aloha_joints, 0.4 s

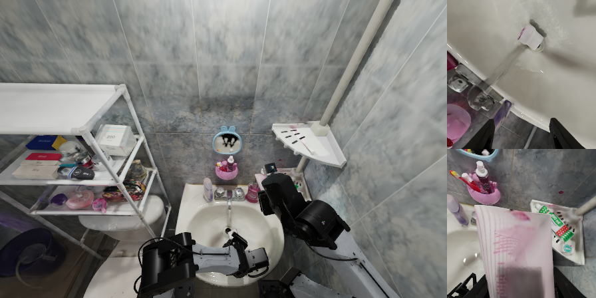R joints 37 60 83 -71 28 14, 239 -147 338, 75 -2 -66, 13 -97 18, 60. L joints -77 98 50 -36 -44 51, 180 -20 48, 70 9 -71, -60 62 -51, 59. Camera -79 28 867, 71 -2 -71, -1 -100 2
[-1.340, 1.714, 0.865, -0.622, -0.771, 0.896, 0.62, 0.653, 1.051, 1.443, -1.239, 0.491, 0.241, 0.63]

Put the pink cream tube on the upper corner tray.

[-1.282, 1.804, 0.955, -0.666, -0.599, 0.803, 0.63, 0.506, 0.991, 1.506, -1.151, 0.506, -0.080, 0.20]
